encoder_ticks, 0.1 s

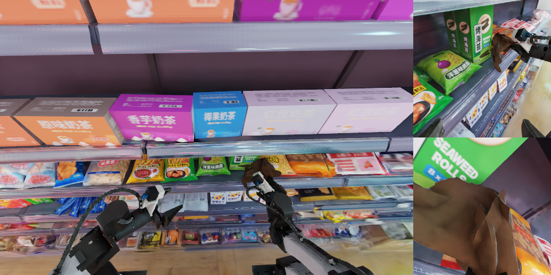R joints 9 62 11 46 17 -44, 334 -310 74, 98 -15 -10, -4 -70 71, 14. L joints -40 43 31 1 15 3, 211 80 159, 56 -80 -19, -82 -58 1, 75. Camera -42 -26 731, 69 -3 -73, -4 -100 0
2147,2757,2170,2569,2247,1548,14,1598,2534,2397,2056,2221,2078,75

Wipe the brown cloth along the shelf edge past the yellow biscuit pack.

2009,2735,2164,2556,2083,1532,9,1598,2534,2397,2056,2221,2078,75
